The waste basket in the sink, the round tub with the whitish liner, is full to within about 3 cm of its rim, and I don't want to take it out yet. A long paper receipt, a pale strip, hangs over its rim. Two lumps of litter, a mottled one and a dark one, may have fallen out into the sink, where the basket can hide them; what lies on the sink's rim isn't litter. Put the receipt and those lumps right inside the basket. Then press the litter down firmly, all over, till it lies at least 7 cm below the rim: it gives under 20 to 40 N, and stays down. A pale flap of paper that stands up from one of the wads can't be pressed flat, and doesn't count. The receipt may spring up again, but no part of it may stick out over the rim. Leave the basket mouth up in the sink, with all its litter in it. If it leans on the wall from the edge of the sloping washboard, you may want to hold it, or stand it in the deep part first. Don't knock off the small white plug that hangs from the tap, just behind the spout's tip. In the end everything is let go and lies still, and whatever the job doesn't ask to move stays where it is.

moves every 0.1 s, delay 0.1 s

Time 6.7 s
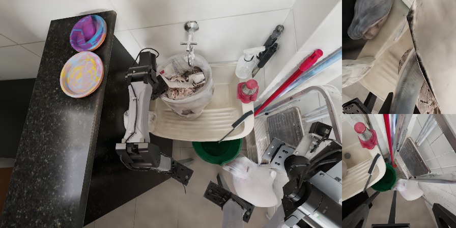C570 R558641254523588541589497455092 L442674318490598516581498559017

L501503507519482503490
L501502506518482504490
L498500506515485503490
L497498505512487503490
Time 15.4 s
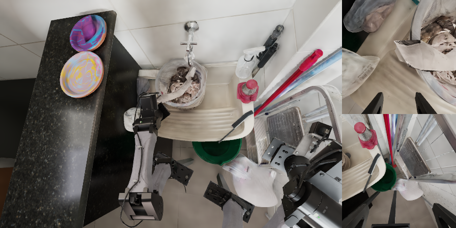C570 R558641254523588541589497455092 L438690302494589545591486539045

L506481530526566508500
L506482529526565508500
L508482528525560508500
L508477529526554507500
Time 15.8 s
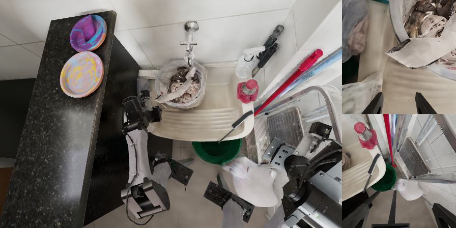C570 R558641254523588541589497455092 L433692304514587548599489491045

L510472528526544505500
L511474523523534503500
L514477518518525500500
L514479515516518498500
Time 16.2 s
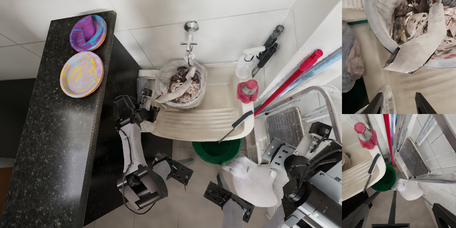C570 R558641254523588541589497455092 L432690308524583551592497461045

L513479515514513497500
L511480514513510497500
L511480514513509496500
L510482513512508496500
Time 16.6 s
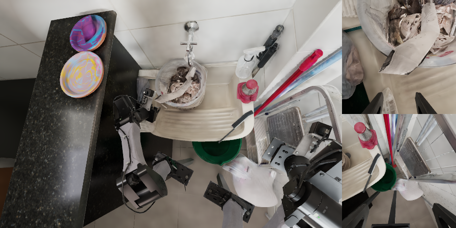C570 R558641254523588541589497455092 L434689308527581552590498456045

L509484512510506496500
L506487510509504497500
L504489508507502498500
L502493505504501499500
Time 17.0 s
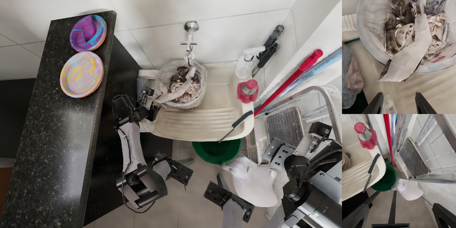C570 R558641254523588541589497455092 L436687311532577556587499451045

L501496502
L500498501
hold
hold
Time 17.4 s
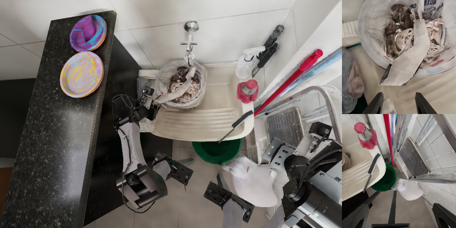C570 R558641254523588541589497455092 L436686312533575557587499450045

hold
hold
hold
hold
L499503500499499500534
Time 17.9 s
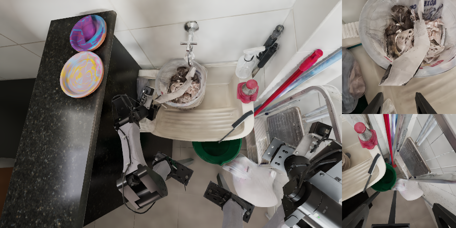C570 R558641254523588541589497455092 L436685312533575557587500450045

L498506500499500500534
L496515501499500500518
L494524502
L496533504
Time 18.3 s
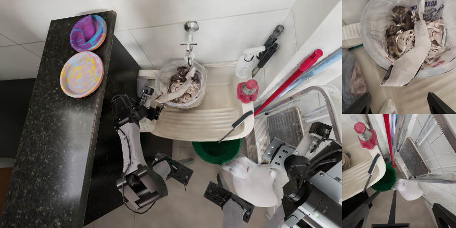C570 R558641254523588541589497455092 L435685313532574559587502451079

L500543504497500499500
L504541505497500499500
L505534507
L505526506
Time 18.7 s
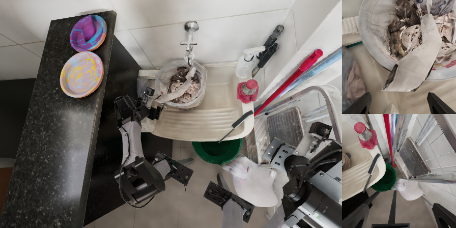C570 R558641254523588541589497455092 L434693315532574560587502451079

L505523503496499499500
L504522498495499499500
L503521496494499499500
L503521494494499499500
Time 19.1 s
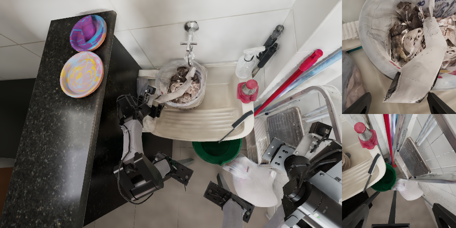C570 R558641254523588541589497455092 L434693318532572561587504450079

L504521493493499498500
L504521493493499498500
L504522492493499498500
L503519493494499499500
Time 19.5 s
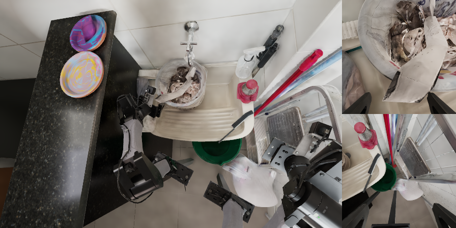C570 R558641254523588541589497455092 L435695318532573561587503451079

L503516493495499499500
L502515493495499499500
L502515493495499499500
L503516493495499500500
L503516493495499500500
L503516493495499500500
L502515493495500500500
L502515493495500500500
L502516493495500500500
L502515493495500500500
L503516493493500501495
L503516493491500502495
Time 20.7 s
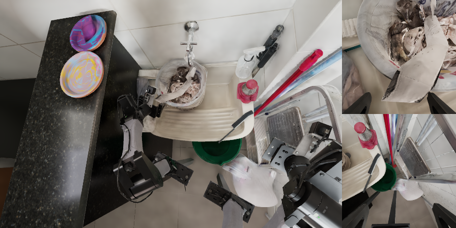C570 R558641254523588541589497455092 L435695318532573561587502451078

L503516493487499505500
L502515493482499508500
L503516492479499509500
L502517492478499509500
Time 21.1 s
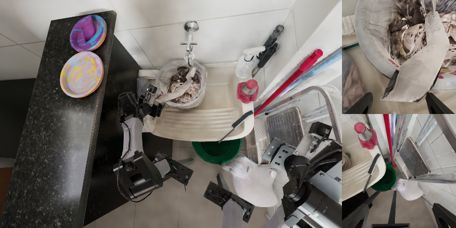C570 R558641254523588541589497455092 L435695317528579554587503451075

L502517492482499507500
L502517492484499505500
L502517492488499503500
L502517492490499502500
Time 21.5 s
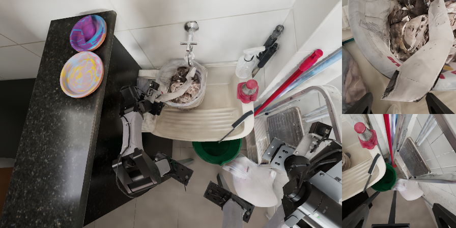C570 R558641254523588541589497455092 L435695317523585547587503451075

L502517492491499501500
L503517492491499501500
L503517492491500501500
L503517492492500501500
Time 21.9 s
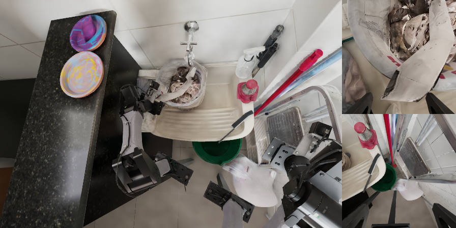C570 R558641254523588541589497455092 L435695317523586546587503451075

L503517492492500501500
L503517492492500501500
L503517492492500501500
L503517492492500501500
L503517492492500501500
L503517492492500501500
L503517492492500501500
L502515492492501501500
L502513492492502501500
L501508492492505501500
L500502491492508501500
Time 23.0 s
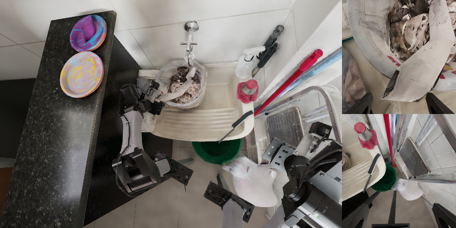C570 R558641254523588541589497455092 L435695317523586545587502451075

L499500491493514502500
L499499490494519502500
L501504490495517501500
L503510490495514499500
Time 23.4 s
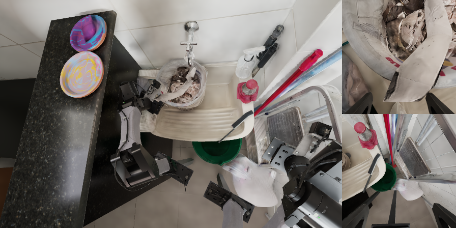C570 R558641254523588541589497455092 L434695318525588540580504440075

L505513490496509497500
L505513492496506497500
L505510492497504497500
L505510492497503497500
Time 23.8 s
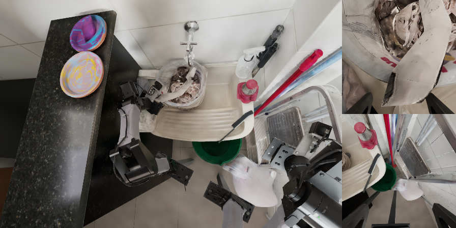C570 R558641254523588541589497455092 L435697318527589537576504435075

L505509492497502497500
L504508493497502497500
L504507494498502497500
L504506494498502497500
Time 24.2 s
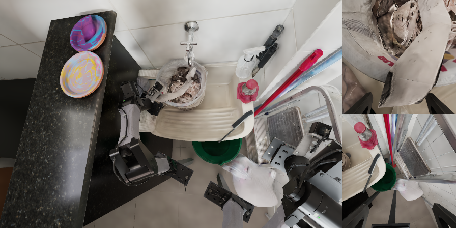C570 R558641254523588541589497455092 L435698317527589536576503435075

L504506494498502497500
L504506495498502497500
L503505495498502497500
L502504496498502498500
L501501497
